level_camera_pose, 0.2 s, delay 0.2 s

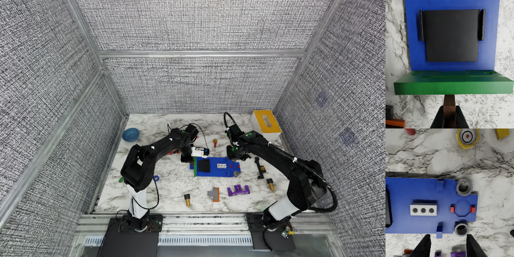R 214 768 438, 0 97 25, 100 0 0, 38. L -17 813 440, 22 98 1, -3 1 -100, 10. Camera 897, -1 77 64, 100 1 0
R554692359500597525600500500038 L496703360522598501497501400010

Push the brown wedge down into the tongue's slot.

R554692359500597525600500500039 L495706359521598499496500400000
